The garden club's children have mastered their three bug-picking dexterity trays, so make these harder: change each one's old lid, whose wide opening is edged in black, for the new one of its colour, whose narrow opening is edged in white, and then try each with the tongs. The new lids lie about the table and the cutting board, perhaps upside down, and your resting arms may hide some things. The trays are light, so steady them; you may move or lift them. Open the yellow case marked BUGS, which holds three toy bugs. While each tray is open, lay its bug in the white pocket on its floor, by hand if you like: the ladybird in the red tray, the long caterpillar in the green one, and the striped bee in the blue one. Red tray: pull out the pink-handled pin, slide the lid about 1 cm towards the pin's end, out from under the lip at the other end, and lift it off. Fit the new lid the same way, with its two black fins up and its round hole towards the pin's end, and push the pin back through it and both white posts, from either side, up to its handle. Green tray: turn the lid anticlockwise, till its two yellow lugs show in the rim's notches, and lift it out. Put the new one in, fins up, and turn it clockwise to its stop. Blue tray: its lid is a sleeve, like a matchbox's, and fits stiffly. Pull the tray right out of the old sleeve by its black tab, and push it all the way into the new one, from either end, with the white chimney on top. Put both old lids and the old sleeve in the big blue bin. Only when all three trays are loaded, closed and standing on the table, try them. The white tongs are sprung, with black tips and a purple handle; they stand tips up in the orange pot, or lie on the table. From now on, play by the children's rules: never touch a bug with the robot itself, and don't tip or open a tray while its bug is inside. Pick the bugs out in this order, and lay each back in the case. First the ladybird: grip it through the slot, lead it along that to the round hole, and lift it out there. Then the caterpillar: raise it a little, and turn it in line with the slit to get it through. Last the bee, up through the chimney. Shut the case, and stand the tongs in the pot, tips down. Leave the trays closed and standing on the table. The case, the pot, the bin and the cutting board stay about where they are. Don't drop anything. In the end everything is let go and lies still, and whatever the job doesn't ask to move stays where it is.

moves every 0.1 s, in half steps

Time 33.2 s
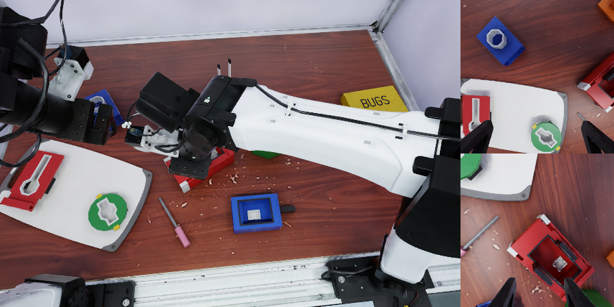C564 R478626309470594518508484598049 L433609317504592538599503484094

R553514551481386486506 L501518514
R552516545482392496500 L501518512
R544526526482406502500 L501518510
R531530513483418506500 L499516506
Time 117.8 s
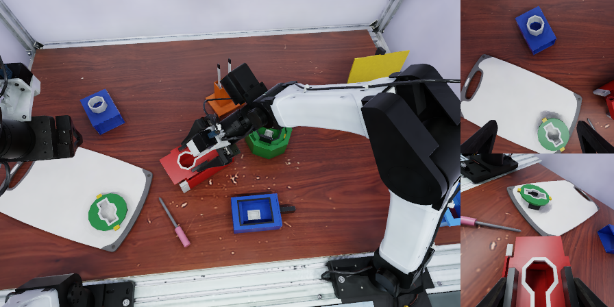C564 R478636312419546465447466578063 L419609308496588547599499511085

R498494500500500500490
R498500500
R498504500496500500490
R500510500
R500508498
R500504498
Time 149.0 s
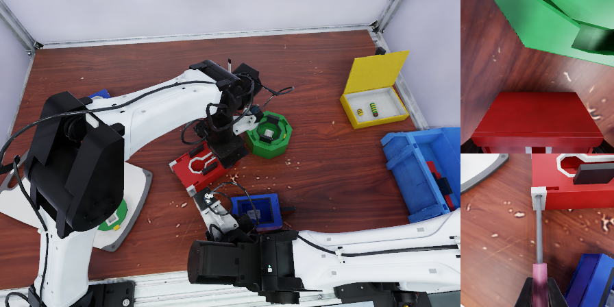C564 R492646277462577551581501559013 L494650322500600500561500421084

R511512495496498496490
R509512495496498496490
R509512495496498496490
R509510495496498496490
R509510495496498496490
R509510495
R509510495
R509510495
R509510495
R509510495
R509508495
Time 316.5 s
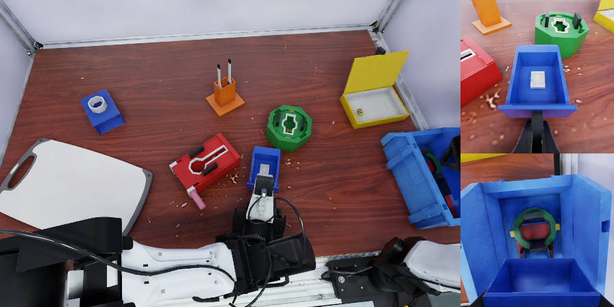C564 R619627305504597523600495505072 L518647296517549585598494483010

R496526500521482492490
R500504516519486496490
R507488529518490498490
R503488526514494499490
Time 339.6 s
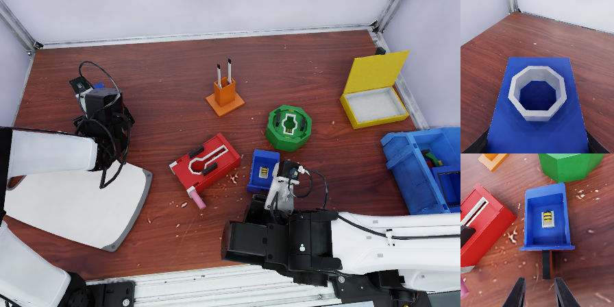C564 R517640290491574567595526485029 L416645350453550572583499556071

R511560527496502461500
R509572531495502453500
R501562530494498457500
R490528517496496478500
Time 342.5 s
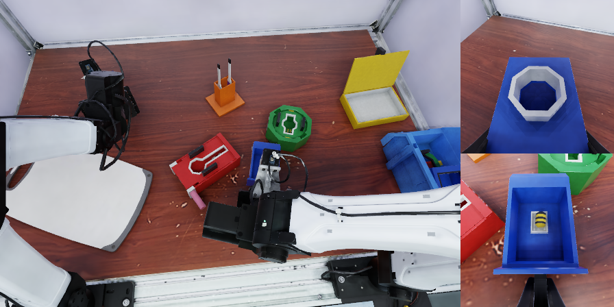C564 R518640296506576565599502488010 L422641359464556575591503541071

R519398514500456498491 L600486528457586510490
R520424518501436494491 L612486503455598510490
R518442522501420492491 L620476488459606506490
R514460523501404492491 L626464466466612503490
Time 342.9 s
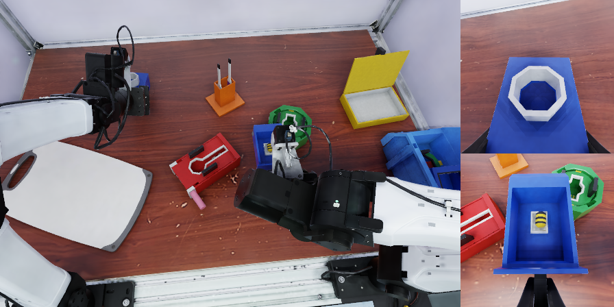C564 R524628300491577564599500514010 L436642360494572569599511497071

R497466526502392496491 L629450452474614497490
R484476525504380498491 L629436432483616492490
R474480522506372503491 L626428420489618487490
R464486517507366507491 L624424400496618480490
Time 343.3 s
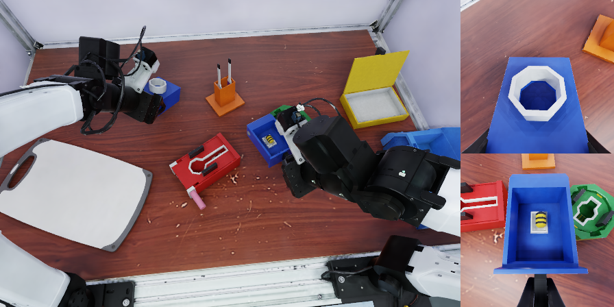C564 R530627307469581550583498555010 L452637352529580553585504447071

R459486510509362511491 L622418387501618474490
R453488505509362513491 L611414372508614465490
R449486505510362517491 L604410366514612457490
R445472505512374523491 L588420366519600454490
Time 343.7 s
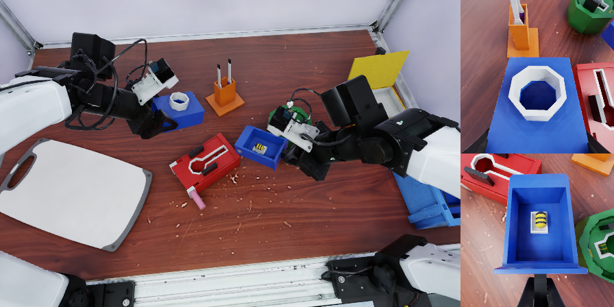C564 R531632311450584521542502591010 L466629336562573529547495412071

R450470501514388525491 L573434367519588452490
R447470489512410525491 L551464372516570455490
R448472481508428523491 L535482385514556457490
R458472480506452523491 L518502401513540465490
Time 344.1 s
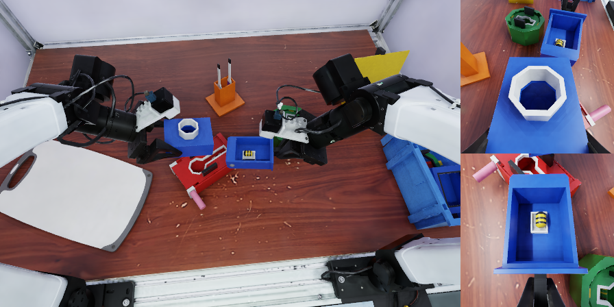C564 R527632313443582501504502600010 L472628318579561509516494401071

R468470483504472520491 L508514416513528469490
R473470485502484518491 L507500446512518475490
R475470488500488518491 L509480475514512479490
R477470490500490518491 L512464497516508483490
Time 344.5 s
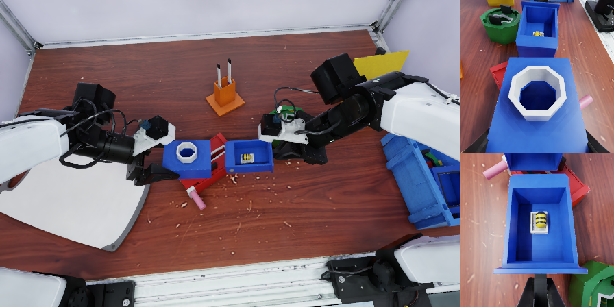C564 R526632312442581498497501600010 L472634310583556504508495400071

R475470491500492518491 L510464497512506485490
R478472494500494516491 L509468495507506487490
R482478494501496512491 L509470493503506486490
R488484497501498510491 L507474493503504488490
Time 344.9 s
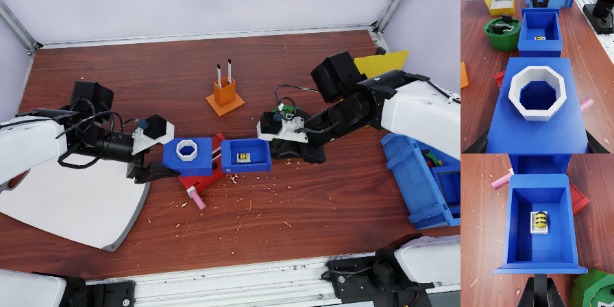C564 R524630311438578495494501600010 L473631310585553505506499400071

R492488497501498506491 L505482494501502492490
R496492500 L502488496
R500496502 L500496498
L500502498
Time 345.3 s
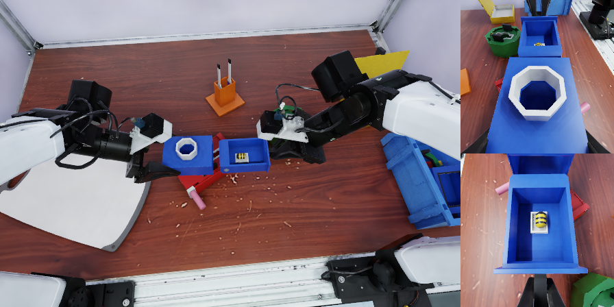C564 R523629311436576495494501600010 L473629310587550504505499400071

hold
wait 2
R496498500500502498491
R492494497500504498491
R488492495500506498491
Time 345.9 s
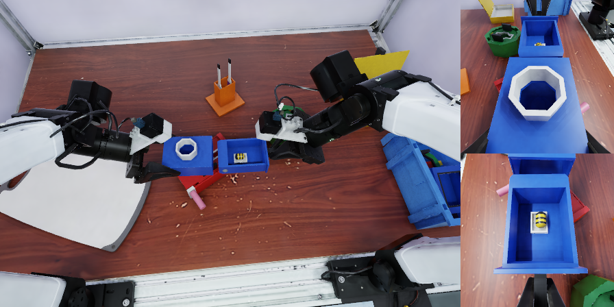C564 R522628310435576495493500600010 L473629309587550504505499400071

R488492497498508496491
R494498501498508496491
R500504504499508494491
R505506507499508494491
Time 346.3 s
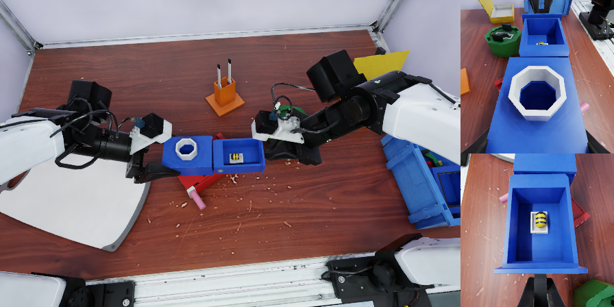C564 R520626309434575495494501600010 L473629309587550504505499400071

R505506507501506494491
R505506507501506494491
R507506507501506494491
R505506507501504494491
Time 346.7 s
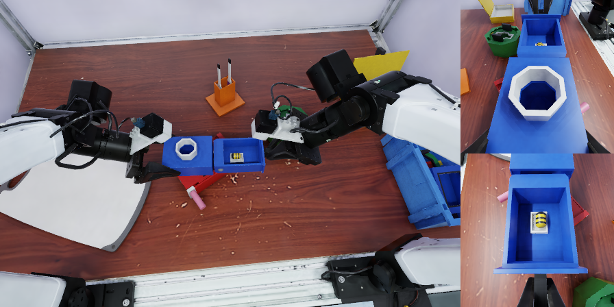C564 R521627310435576496496501600010 L473629309587550504505499400071

R504504504
R502502502
hold
hold
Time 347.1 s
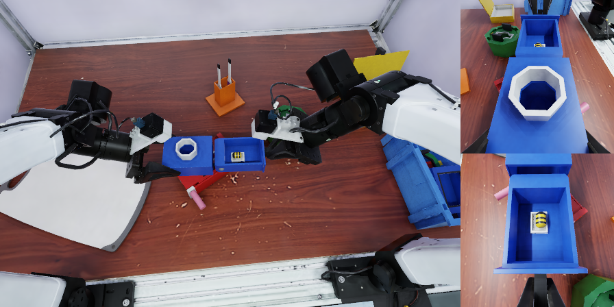C564 R521627310437577498497500600010 L473629309587550504506499400071

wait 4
R496502498
R492502499
R488504499
R486504501
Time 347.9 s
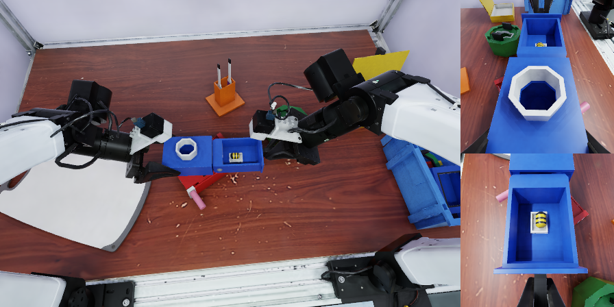C564 R520627309437577497496500600010 L473629310586550504506499400071

R486506503
R485506505
R483506504
R480504504
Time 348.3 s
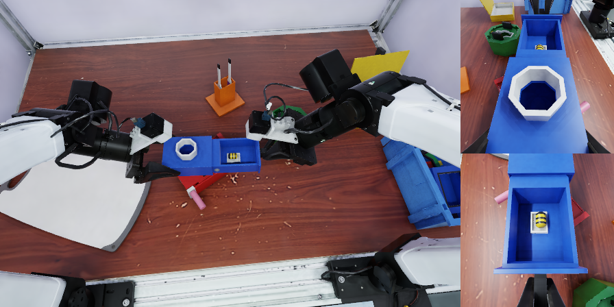C564 R518627310437578498497500600010 L473629310586551504506499400071

R484504502
R488504503
R490502503
R492504503
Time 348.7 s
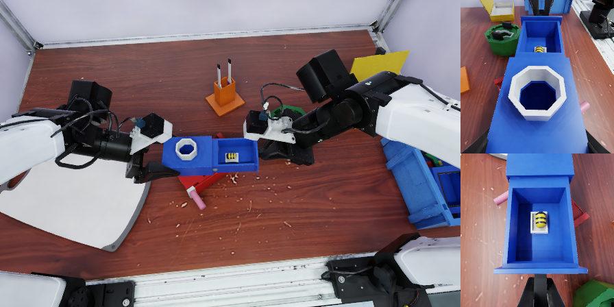C564 R518627310438578498497501600010 L473629309586551504506499400071

R492502503
R492504503
R492502501
R494500499
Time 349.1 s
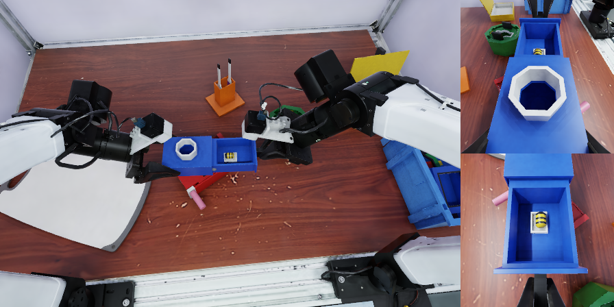C564 R517627310438578498497500600010 L473629309586551504506499400071

R496500498
hold
R488502499
R478504498
R464504498
R454502499498498504491
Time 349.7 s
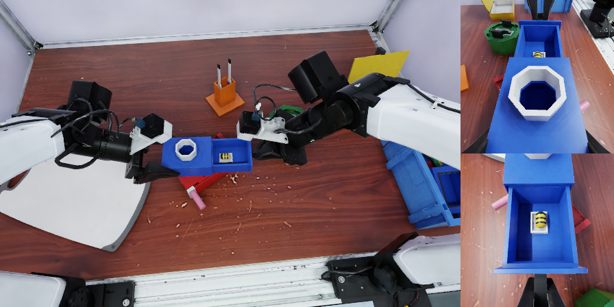C564 R513628310437577497496501600010 L473630309586551504506498400071

R452500499 L502496500
R454500497
R454500497
R454502497
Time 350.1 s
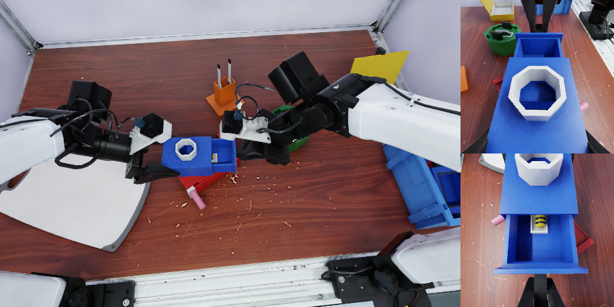C564 R505628310436576495495502600010 L473629309586550504506498400071

R456502498
R458504498
R472502499
R478504500
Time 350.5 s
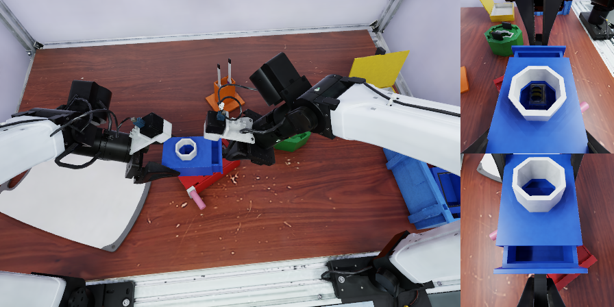C564 R499628310436576495496502600010 L473629309586550504506498400071

R482504498
R486502499
R486502499
R486502499
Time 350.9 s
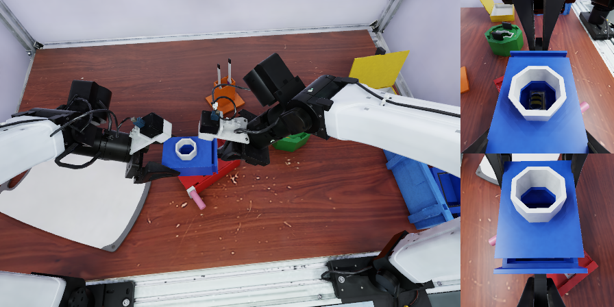C564 R496628310436576496496503600010 L473629309586550504506498400071

R486502499
R484504498
R484504498
R484504498
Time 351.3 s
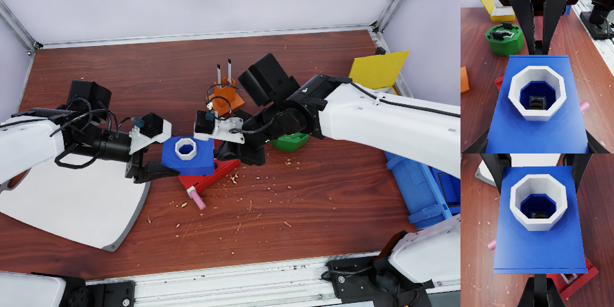C564 R495628310436577496496502600010 L473629310586550504506498400071

R486502499
R488502497
R490502497
R490502497
R490502497
R490502497
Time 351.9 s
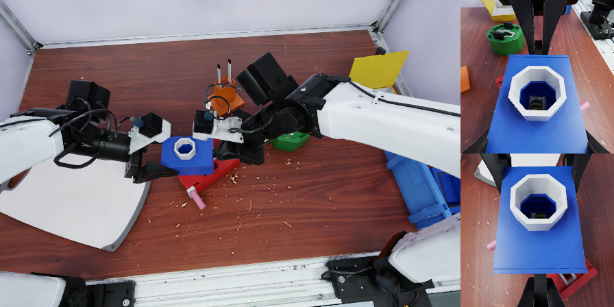C564 R494628310436577496496502600010 L473629310586550505506498400071

R490504497
R490504497
R490504497
R490504497
R490504497
R490504497
R490504497
R490502497 L502500498500502500523
R490502497 L502500498500502500523
